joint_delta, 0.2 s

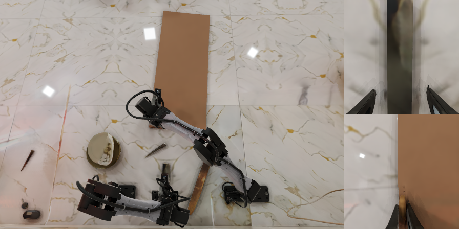R joints 53 145 123 -39 20 56, 412 135 34, 55 16 -82, -8 -97 -24, 10. L joints -105 95 49 -50 -22 -105, 3 64 25, 40 -2 -92, -1 -100 2, 70. Camera -8 6 1112, 34 3 -94, 0 -100 -3

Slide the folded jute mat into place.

R501507505512516516490 L501517494507499501501
